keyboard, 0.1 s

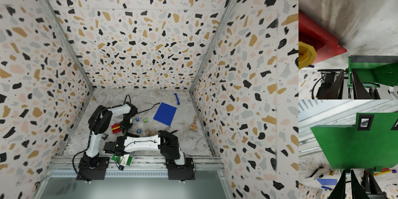R -109 790 202, 6 97 24, -97 0 26, 12. L -168 838 339, -15 85 -51, 97 2 -25, 20. Camera 872, 3 76 64, 100 -4 0

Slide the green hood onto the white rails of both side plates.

R> x12 L> f3 s1 x1
